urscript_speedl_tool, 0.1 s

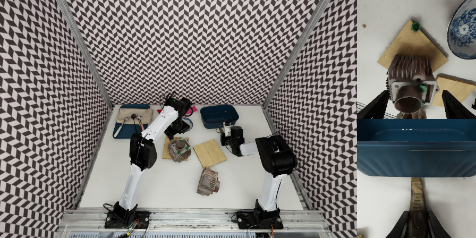R 286 884 581, -14 62 77, 98 0 19, 23. L -14 765 502, 0 100 1, 79 -1 62, 82. Camera 899, -1 78 63, 100 1 0

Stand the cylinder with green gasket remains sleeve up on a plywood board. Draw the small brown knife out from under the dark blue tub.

speedl(in_tool([0.000, 0.000, 0.000, 0.00, 0.00, 0.00]), a=5) # right
rq_move(231) # right
speedl(in_tool([0.000, 0.000, 0.000, 0.00, 0.00, 0.00]), a=5) # left
rq_move(24) # left
